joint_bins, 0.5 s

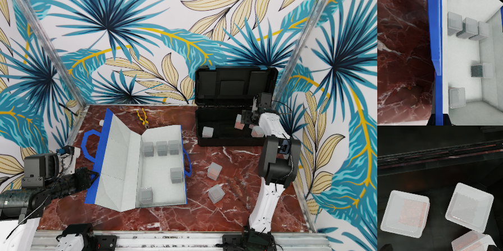R joints -10 119 96 -29 0 -1, 542 -401 116, 60 -11 -79, -16 -99 1, 84. L joints 3 39 59 -70 22 -18, 177 248 245, 60 -34 -73, 7 -88 47, 5. Camera -111 -66 884, 62 -1 -78, 0 -100 1

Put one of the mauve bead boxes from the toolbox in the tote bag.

128 127 128 128 128 128 232 128 128 128 128 128 128 0
